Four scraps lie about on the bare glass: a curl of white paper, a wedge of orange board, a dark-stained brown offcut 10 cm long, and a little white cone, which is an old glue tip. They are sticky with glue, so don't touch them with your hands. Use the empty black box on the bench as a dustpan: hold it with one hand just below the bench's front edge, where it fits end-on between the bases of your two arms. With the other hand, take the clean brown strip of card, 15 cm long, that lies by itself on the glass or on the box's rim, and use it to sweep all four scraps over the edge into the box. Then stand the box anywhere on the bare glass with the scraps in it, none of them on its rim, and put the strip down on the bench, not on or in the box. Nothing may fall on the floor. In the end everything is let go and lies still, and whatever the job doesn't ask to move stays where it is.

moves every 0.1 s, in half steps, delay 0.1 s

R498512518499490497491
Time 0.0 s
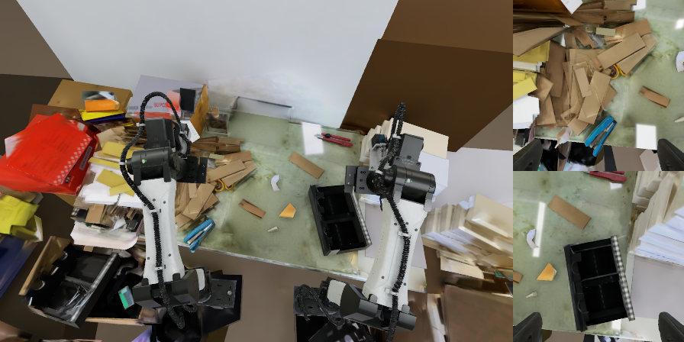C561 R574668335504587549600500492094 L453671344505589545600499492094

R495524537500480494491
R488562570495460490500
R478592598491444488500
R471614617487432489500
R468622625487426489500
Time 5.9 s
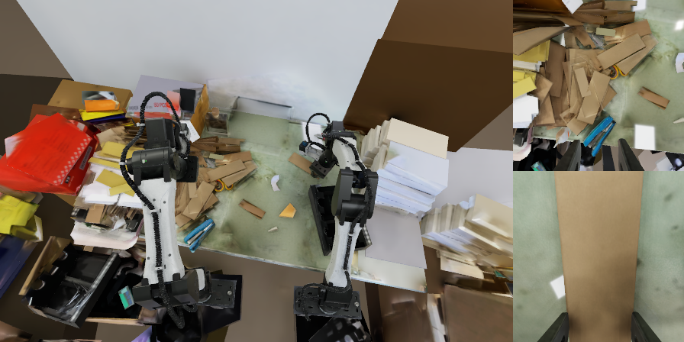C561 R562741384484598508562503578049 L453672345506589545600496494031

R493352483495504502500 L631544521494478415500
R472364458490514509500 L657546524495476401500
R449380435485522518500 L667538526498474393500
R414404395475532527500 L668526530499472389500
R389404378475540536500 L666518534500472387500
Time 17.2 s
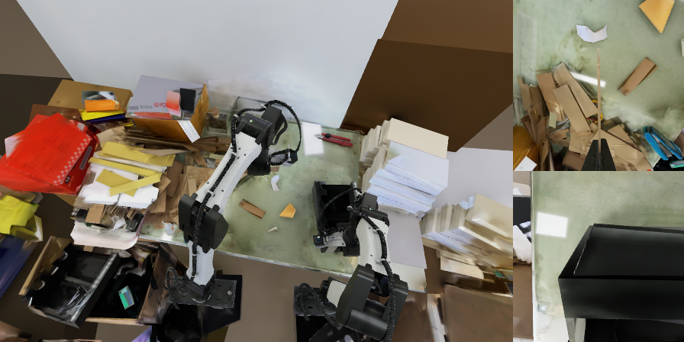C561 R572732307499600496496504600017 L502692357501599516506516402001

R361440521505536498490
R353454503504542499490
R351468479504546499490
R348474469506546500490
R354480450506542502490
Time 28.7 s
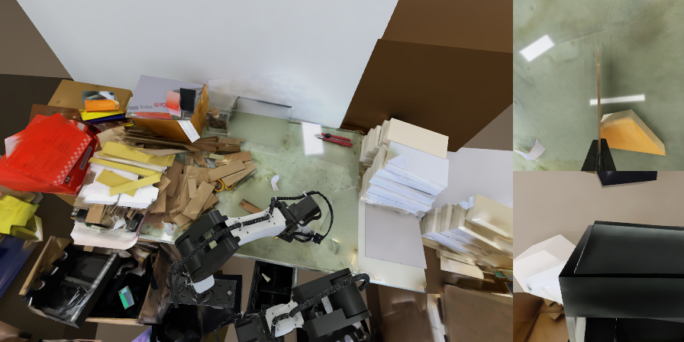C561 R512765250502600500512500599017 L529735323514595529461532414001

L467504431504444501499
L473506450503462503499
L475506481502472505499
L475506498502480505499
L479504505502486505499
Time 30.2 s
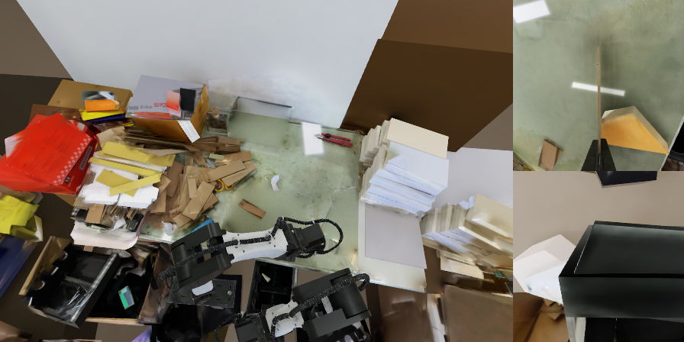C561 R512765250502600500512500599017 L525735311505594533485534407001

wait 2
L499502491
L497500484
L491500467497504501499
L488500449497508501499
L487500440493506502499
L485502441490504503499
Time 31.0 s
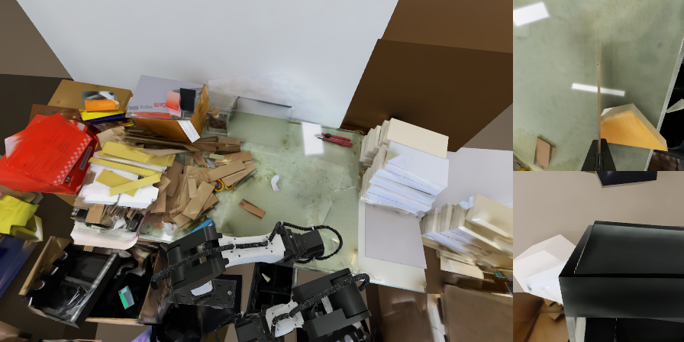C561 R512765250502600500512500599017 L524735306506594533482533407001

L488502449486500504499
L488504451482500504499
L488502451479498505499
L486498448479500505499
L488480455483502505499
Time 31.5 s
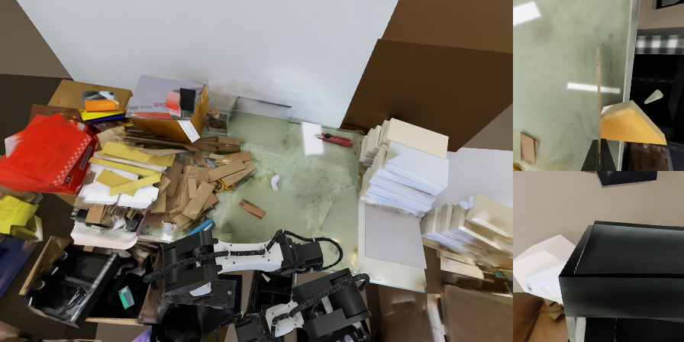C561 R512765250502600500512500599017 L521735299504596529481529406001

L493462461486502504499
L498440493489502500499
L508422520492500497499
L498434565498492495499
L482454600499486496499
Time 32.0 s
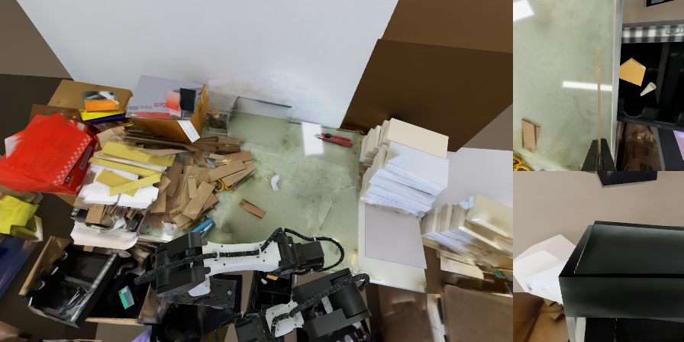C561 R512765250502600499512500599017 L519726298503597526482526405001

L460478626501482498499
L457486638503482499499
L461486645506482496499
L472488651508480494499
L474498656508480494499
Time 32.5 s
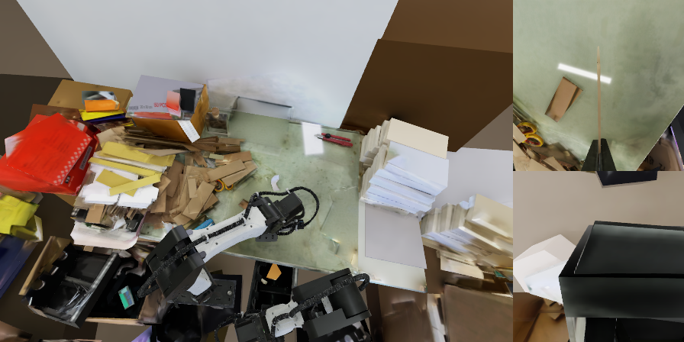C561 R512765250502600499512500599017 L506723323495596527503527404001

L474502663510478495499
L475504665513478494499
L477504666515478493499
L490522636515484493499
L499538604515490495499
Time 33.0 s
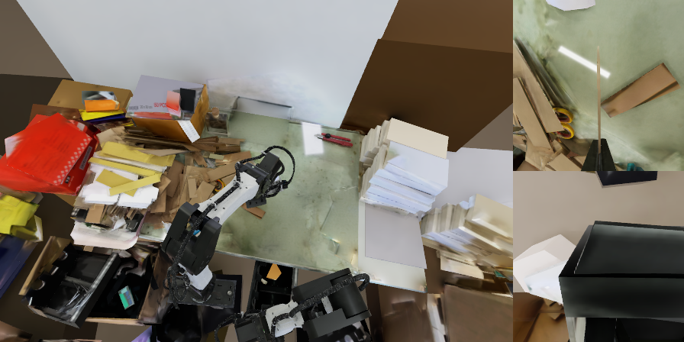C561 R512765250502600499512500599017 L496724351489595529525531408001

L511554557510498495499
L519562530508502494499
L519560511505504498499
L516556502
L517542506503504499499
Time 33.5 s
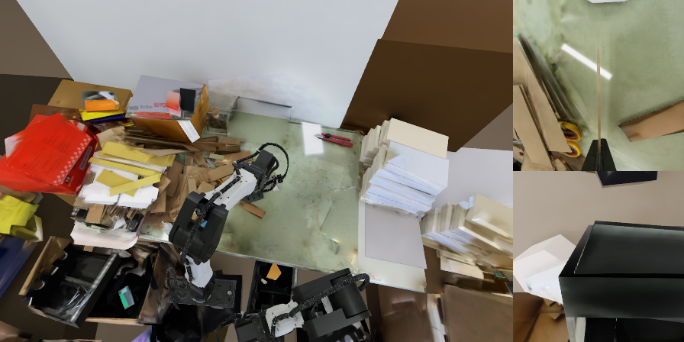C561 R512765250502600499512500599017 L494731357489594531529533410001

L517532506
L516524510
L515522512
L515518512
L515518512
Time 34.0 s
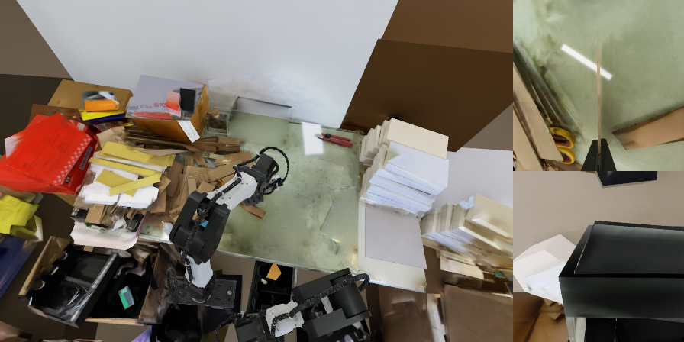C561 R512765250502600499512500599017 L494735356489594531528533410001

L514518509
L514518509
L512516508
L506512506
L504510506
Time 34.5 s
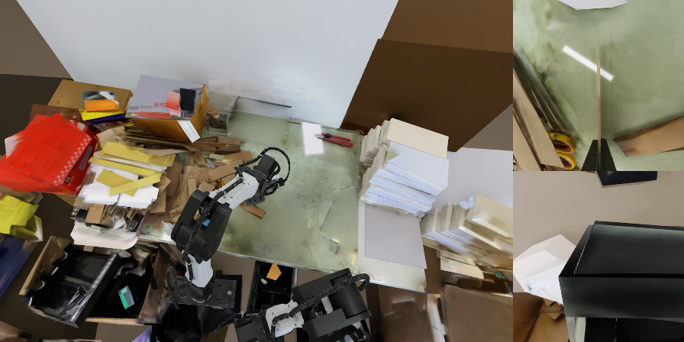C561 R512765250502600499512500599017 L495736357489594532528534410001

L505510504
L505510504
L505510504
L505510504
L505510504
L505510504
L505508504
L505510504
L505510504
L504508499498496499499
L504506495498492499499
L509504482499488497499
L514502467499488497499
L518502445497490497499
L520502426494492498499
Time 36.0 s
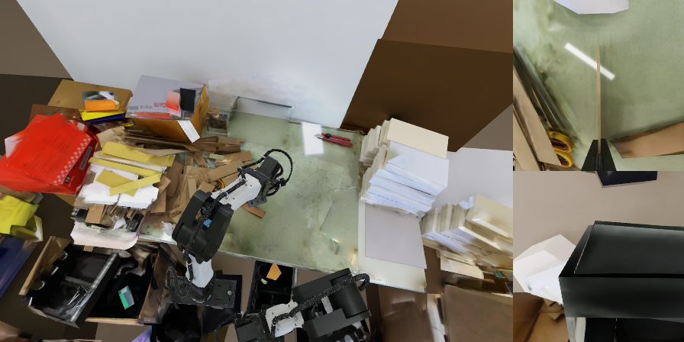C561 R512765250502600499512500599017 L496736356487593534530536412001

L522502408491490495499
L522502395487486493499
L522502391486466493499
L518500390484448492499
L528500387484444492499
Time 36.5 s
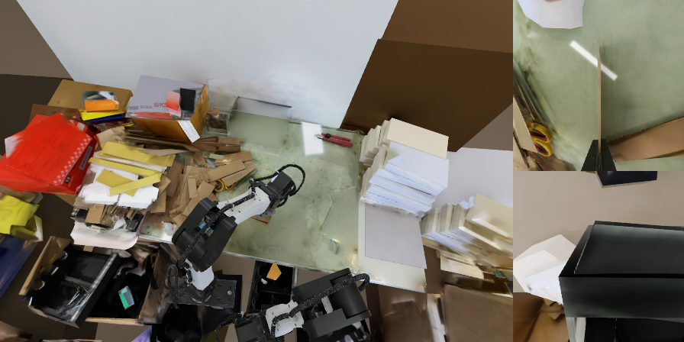C561 R512765250502600499512500599017 L503736346484591539537542417001

L536500386481444493499
L547500387480476495499
L552500391482506498499
L542500394481540500499
L532500399480562502499
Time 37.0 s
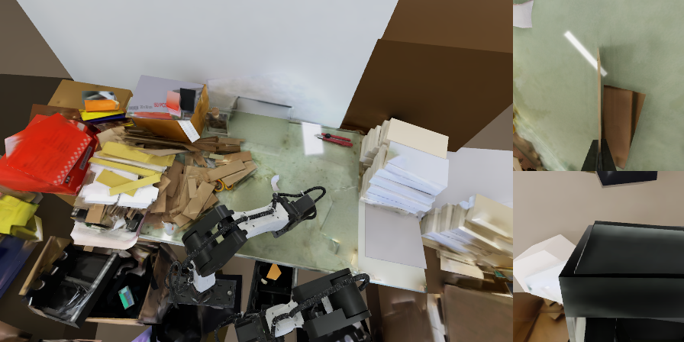C561 R512765250502600499512500599017 L514736330482591538546542422001

L513500405480576502499
L506500405478586503499
L498500410479586505499
L492500414481584506499
L487500430482566504499
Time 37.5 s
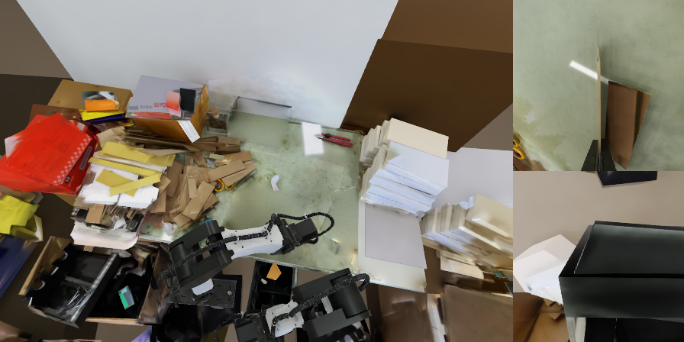C561 R512765250502600499512500599017 L517736317497591542510542410001

L484500439483548505499
L486500457483532505499
L487500464485522505499
L485500469485516505499
L485498469485514505499
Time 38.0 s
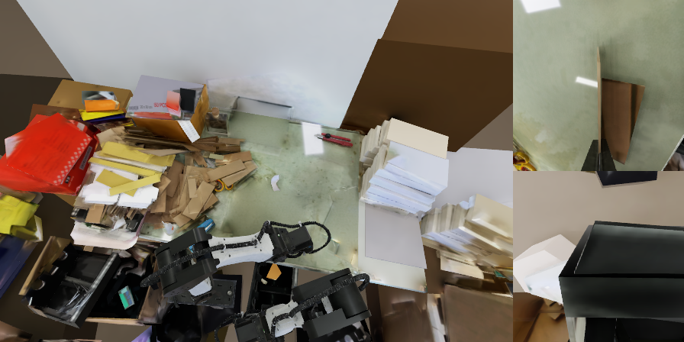C561 R512765250502600499512500599017 L517736312504592540492540409001

L485500469485514505499
L485500469485512505499
L484500473488510504499
L484500479490506505499
L486500486494502504499
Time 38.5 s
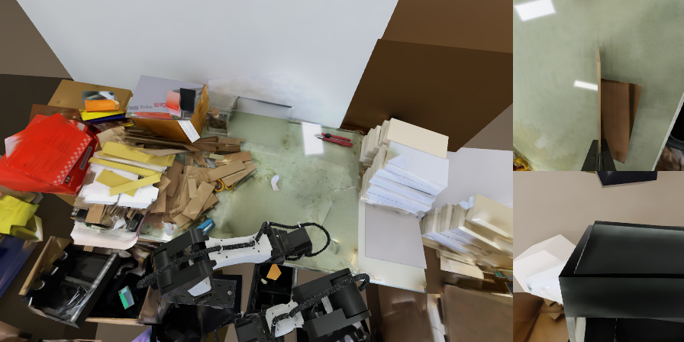C561 R512765250502600499512500599017 L517736310507593536487537408001

L489500496
L491500501
L493500502
L493500502
L493500502
L493500502
L495500502
L495500502
L495500502
L495500502
L495500502
L495500502
L496500501
L496502501
L496500501
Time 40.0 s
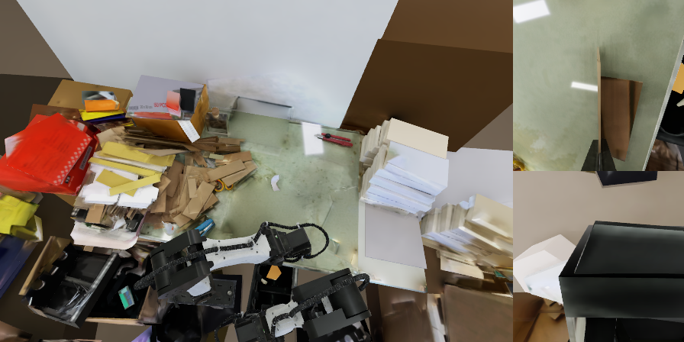C561 R512765250502600499512500599017 L516736308506594534485534407001

L497502501
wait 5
R499500504500494500490
R497500509500488500490
R496500518500482500490 L497500501
R496500524500478500490
R496500522500482500490 L496502494499498502499
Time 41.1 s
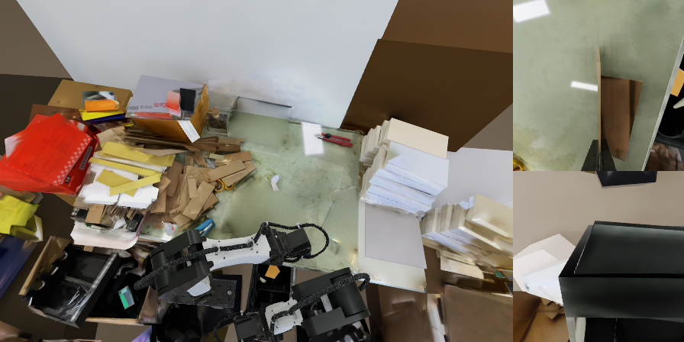C561 R512765252502600499509500600017 L516736308506594534486534407001

R498500518500486500490 L494502487
R500500511500490500490 L490504469495498502499
R502500505500492500490 L487504453493500502499
R502500501500494500490 L486504444484502503499
L485502440478504503499
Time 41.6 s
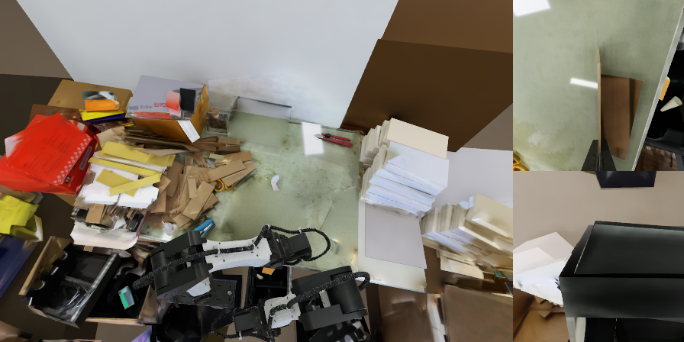C561 R511765255502600499504501600017 L514736305503594535488535407001

L489500443475506504499
L492496440473506503499
L494478445476508502499
L497460448478510501499
L511436474482514496499
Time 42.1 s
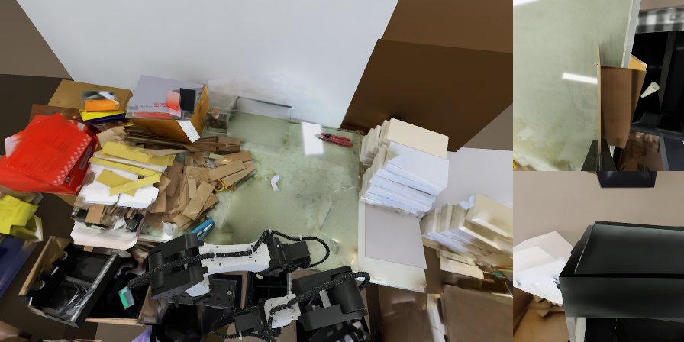C561 R511765255502600499503501600017 L510735299497596528486528405001

L536414506489516488499
L567414562496516475499
L581428607502516471499
L581454641506516472499
L586474658509520476499
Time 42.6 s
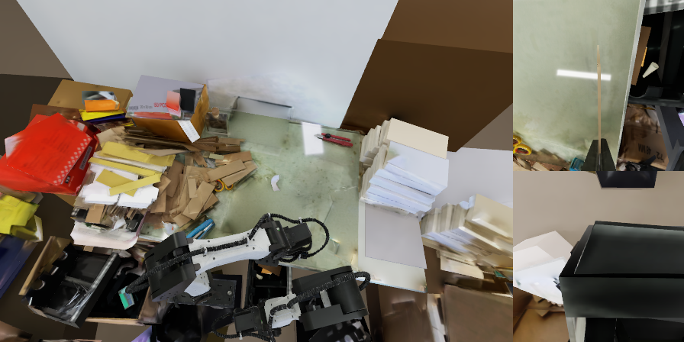C561 R511765255502600499503501600017 L509725306493597523484522404001

L592482671509522476499
L601478682514520471499
L604474690518520468499
L602474691520520467499
L597476694520520469499
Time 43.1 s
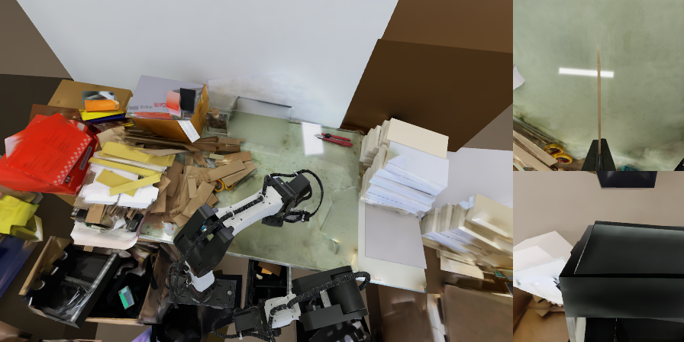C561 R511765255502600499503501600017 L514726335491597520482519403001

L592476696521518471499
L591476698523516472499
L583476695522516474499
L576484675521514476499
L568494656521512476499
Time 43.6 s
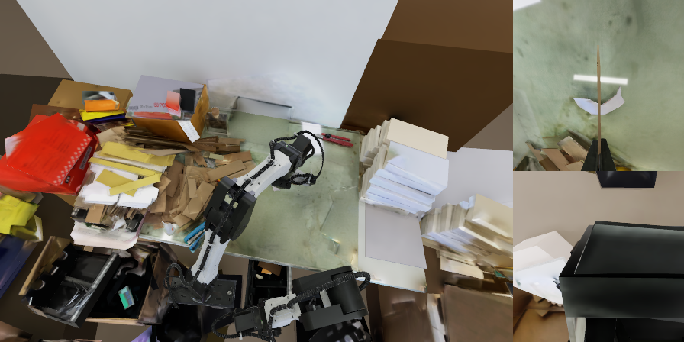C561 R511765255502600499503501600017 L524726369497597526481525405001

L554514604518510479499
L548528568518510479499
L542528536518510479499
L541530527518508479499
L540508519521506476499
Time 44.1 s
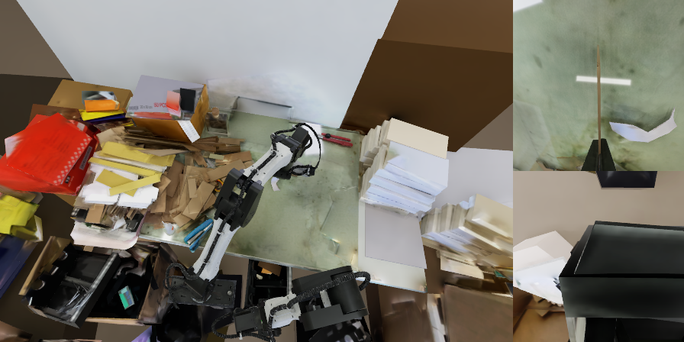C561 R511765255502600499503501600017 L525735379496597525480524405001

L539496510521506476499
L534494489518500479499
L528492468514496479499
L523494436509484482499
L519494416506474483499
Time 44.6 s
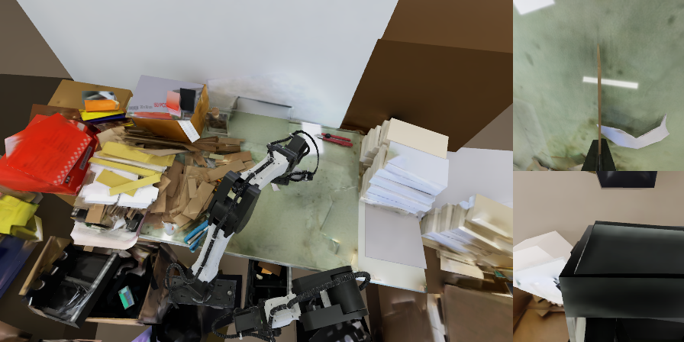C561 R511765255502600499503501600017 L523736374499595532482532407001

L522494404506470483499
L524494398506468483499
L527492395506474483499
L527492393504480482499
L527492393503488484499
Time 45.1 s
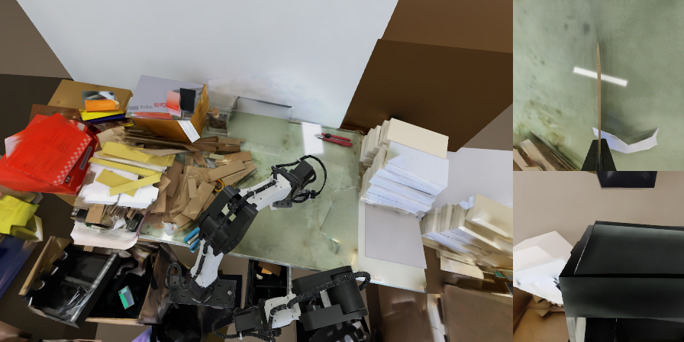C561 R511765255502600499503501600017 L522736352494594534497534406001

L527492393502494484499
L528492391502504484499
L526492390500510483499
L525492394500518483499
L526492397498524482499
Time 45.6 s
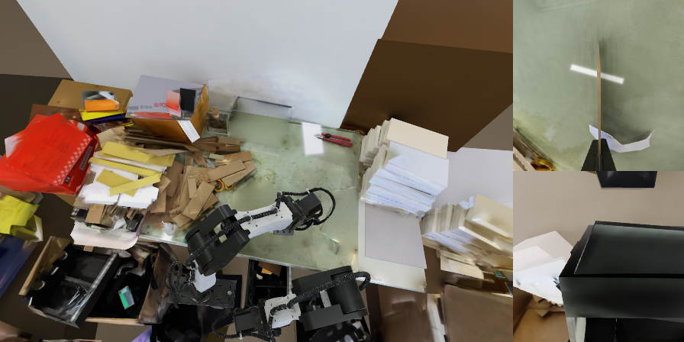C561 R511765255502600499503501600017 L522736329493593535495535406001

L526492420498522480499
L528490440497518480499
L533490467497512480499
L538490484497508480499
L539490493497506480499
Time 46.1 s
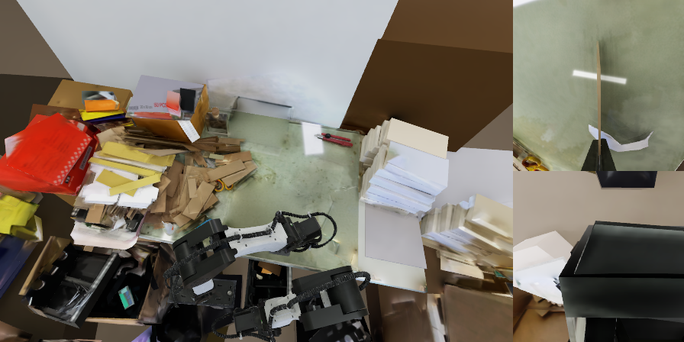C561 R511765255502600499503501600017 L519736316495593535485534407001

L538490494497504480499
L540490495497504480499
L541490493497506480499
L538490494497504480499
L537492496498504480499
L534492499500504483499
L528494504501502485499
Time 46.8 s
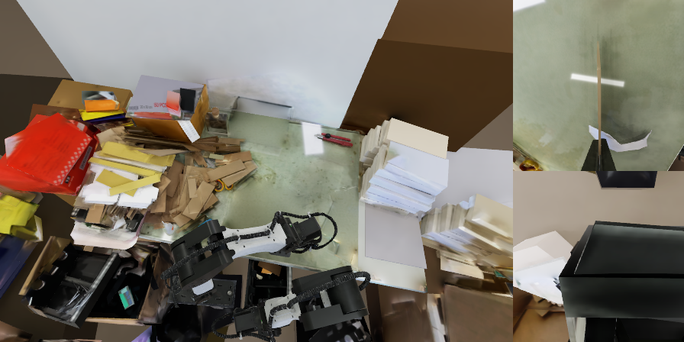C561 R511765255502600499503501600017 L520735314498594533484532407001

L526496505502502488499
L525496507504500489499
L523498508503500491499
L521498507503500491499
L521498507503500491499
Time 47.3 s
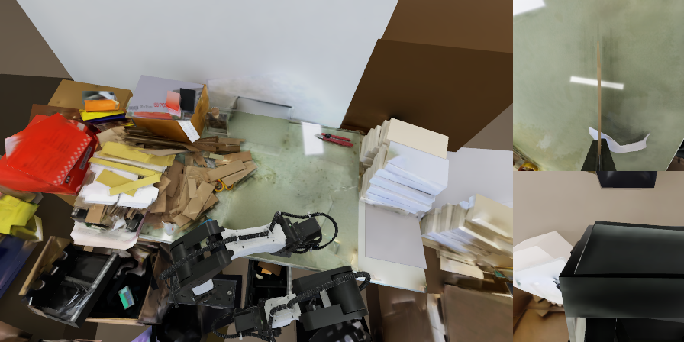C561 R511765255502600499503501600017 L521735314500595532484532407001

L514498507503500492499
L502500505
L492500504
L490500503
L490500503
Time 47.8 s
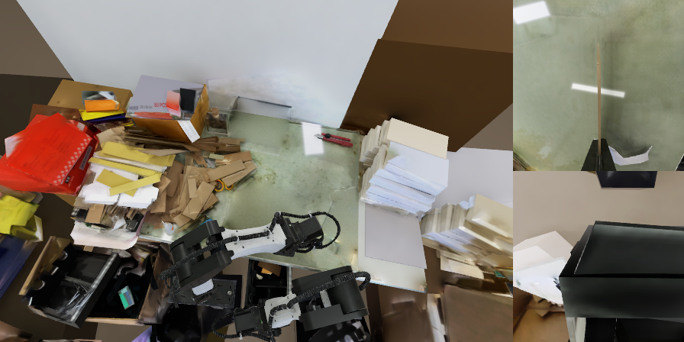C561 R511765255502600499503501600017 L525735315506594533486533407001

L490500503
L490500503502500505499
L490500503
L490500503
L490500503
L490500503
R500500494 L490502499501496504499
R499500485500504500490 L487502495501496504499
R499500478500502500490 L485502482502492507499
R497500471 L482502466501490509499
R497500478 L478502448499490508499
R494500487 L472502437499490510499
R492500493 L466502435492490510499
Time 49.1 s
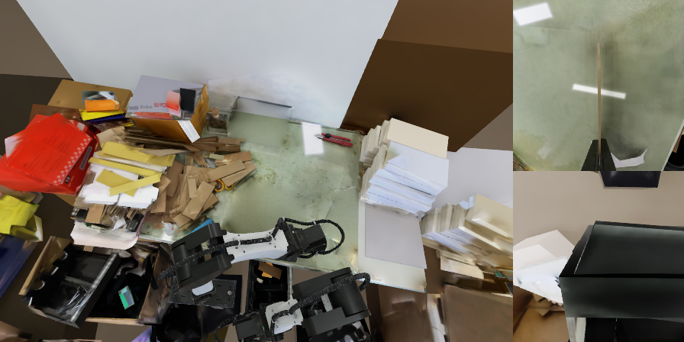C561 R512765252502600499502501600017 L527735310507594535486535407001

R491500495 L463502436488492511499
R491500495 L462500446483492511499
R491500495 L463500449481492512499
R491500495 L463500449481494512499
R493500495 L462498446480494514499
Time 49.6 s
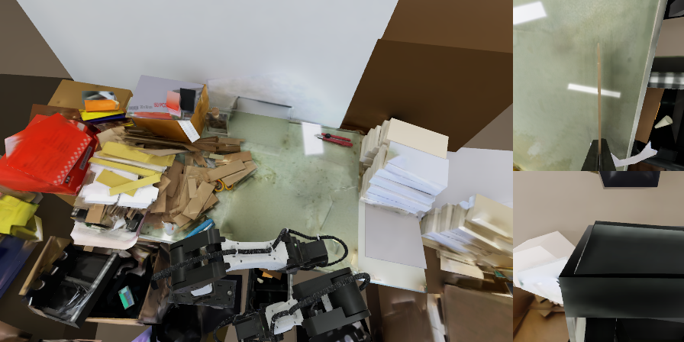C561 R511765251501600499503501600017 L526735301506595531486532406001

L461486448482494515499
R504504499 L459474454484496515499
R506504500 L465448473486496514499
R504502501 L476422489492496510499
L492418504495496502499
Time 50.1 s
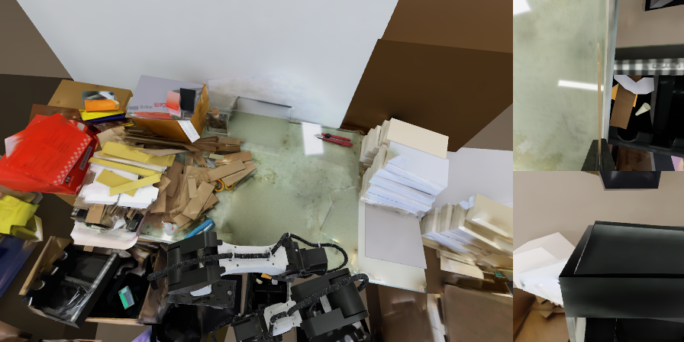C561 R511765251501600499503501600017 L522732294501597525485524404001

L493430508496496501499
L483456505495496507499
L478474501495498509499
L479482499497498509499
L480484497495498507499
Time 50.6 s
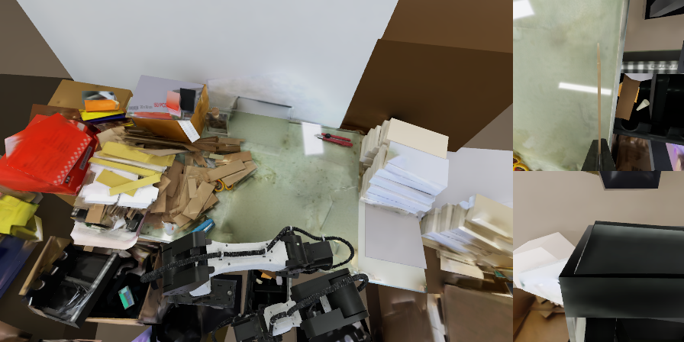C561 R511765251501600499503501600017 L525724295504597524487525404001

L484484498495500507499
L484484498496500505499
L487484500
L490488499
L492494499
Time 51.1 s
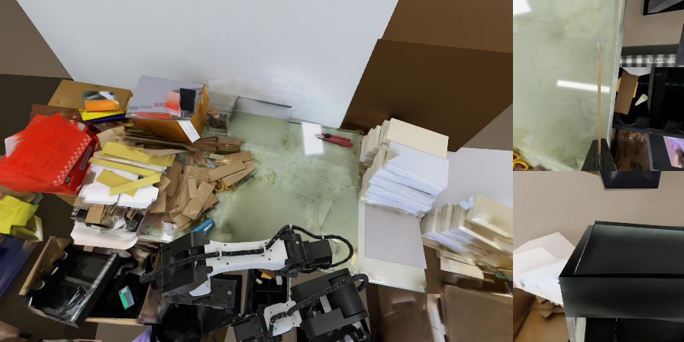C561 R511765251501600499503501600017 L523723295502597523486523404001

L496498499
hold
hold
hold
hold
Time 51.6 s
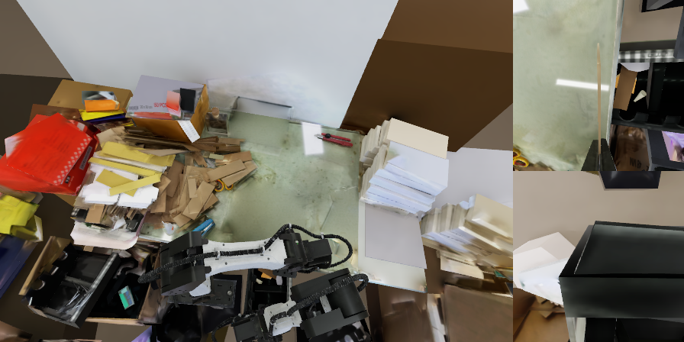C561 R511765251501600499503501600017 L522722295501597522486522404001

R501502490 L506498519507502498499
R498502480500504500490 L513496536513506498499
R495504456500506500490 L518494574523506495499
R485504435499508502490 L526492605532508492499
R478502424502510501490 L530492632542508489499
R478500424502512501490 L536492644546510489499
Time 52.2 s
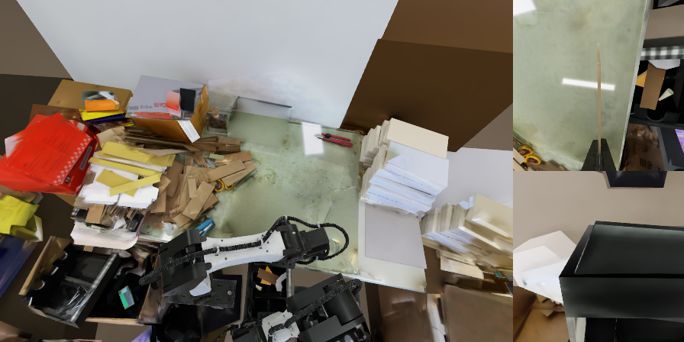C561 R510766244502600500502500600017 L522721304502596528485528405001

R484486443503512497490 L536494649548510490499
R496472464504512495490 L536500651549508492499
R512452491505510491490 L533506652549508494499
R523436508508506490490 L531508651548508496499
R525408513505504491490 L529508651548506496499
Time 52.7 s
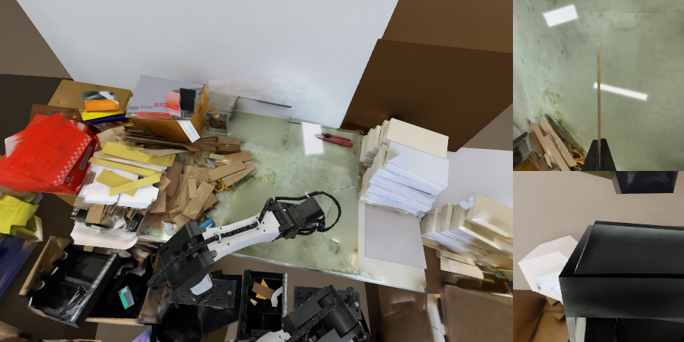C561 R506763234502600500505500600017 L526718330510586549486550415001

R519388511505502493490 L528510648548506496499
R516372508504502495490 L525514645544504496499
R520368509505502493490 L522516642542504496499
R522370521505498493490 L521518633533502497499
R522376529505496493490 L521516626527502497499
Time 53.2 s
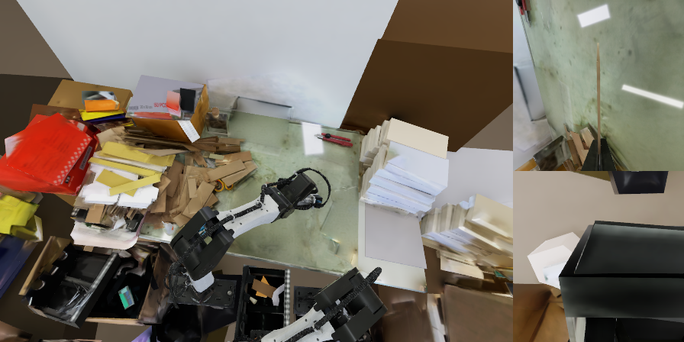C561 R505742233501600500505500600017 L528720356513574565485567427001

R523404566504490495490 L527510620518500496499
R525426598501486496490 L532504620515502493499
R531456634501484496490 L535504616512502491499
R536478649501480498490 L533514611509502493499
R547500659501478496490 L531520609506502494499
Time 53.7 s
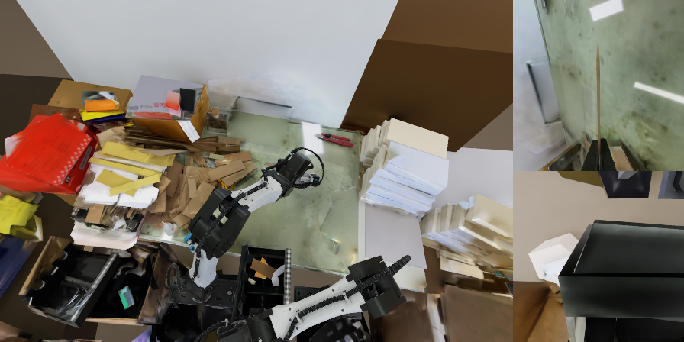C561 R504726249499600499506501600017 L529722378511570570485571431001

R550508658502476494490 L528524606504504495499
R552510652501476498490 L526526599504502495499
R554510647502476501490 L523532591
R562512643503480503490 L519546566503502499499
R560512642504484506490 L516558544
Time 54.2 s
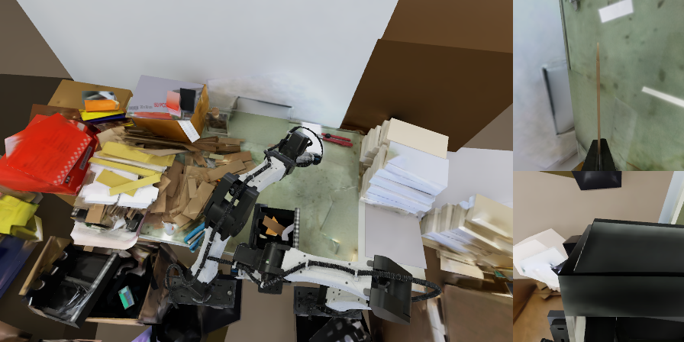C561 R513728283502600498510502599017 L532722398513567573488574434001

R551522626506488506490 L511568523
R538536613506490506490 L513566517503500497499
R519544579506488506490 L514560515506500494499
R507548553506490506490 L512558515506500494499
R499538527506492506490 L509564510504500495499
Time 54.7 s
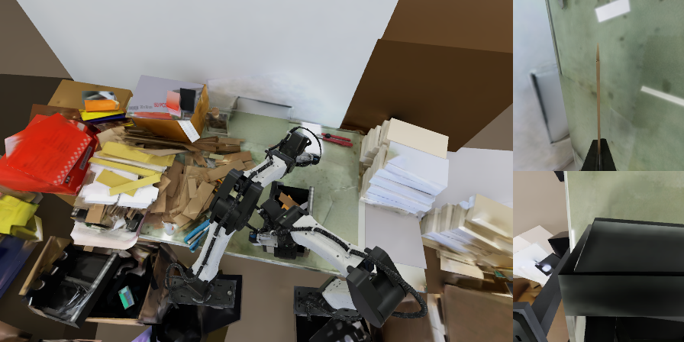C561 R525733305503600496515503599017 L533729401512568572486573433001

R497528514505494504490 L506570506
R496518505502496505490 L503568503
R497514501 L503562503501498498499
R499512497 L503552503
R497510497 L502546505
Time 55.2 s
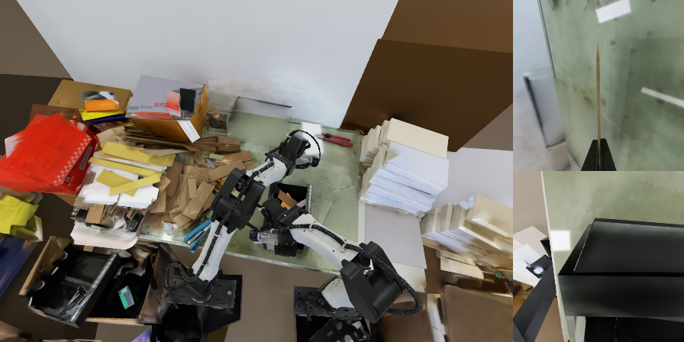C561 R525736307502600499512501599017 L533733401513568572486573433001

R497510497 L502542505
R497510497 L503544503
R499508496 L503544503
R500506494 L501538503
R498504493 L503522503
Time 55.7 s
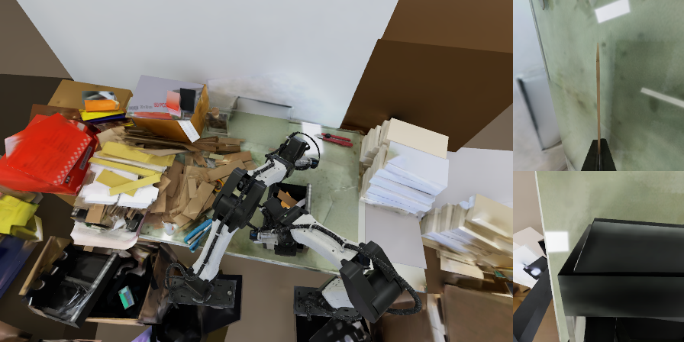C561 R525737308501600500512500599017 L533737401513569572486573433001

R499502491 L504504506
R499502491 L501504503
R499502491
R501502492 L499504497
R501502492 L499504497
